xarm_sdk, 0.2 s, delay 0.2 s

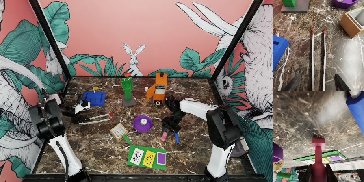R 237 -112 58, -35 34 -87, -70 -72 -1, 24. L 353 352 70, 17 -71 -68, -97 -26 3, 59. Camera -129 65 887, 64 -1 -77, 0 -100 2
right.set_servo_cartesian([236.9, -111.6, 58.0, -179.6, 29.2, -44.1])
right.set_gripper_position(213)
left.set_servo_cartesian([352.8, 351.6, 70.2, 177.8, -47.1, -73.4])
left.set_gripper_position(530)

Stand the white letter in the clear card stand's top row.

right.set_servo_cartesian([238.4, -111.3, 56.7, -179.7, 28.6, -44.1])
right.set_gripper_position(497)
left.set_servo_cartesian([352.7, 351.6, 70.4, 177.8, -47.1, -73.5])
left.set_gripper_position(539)
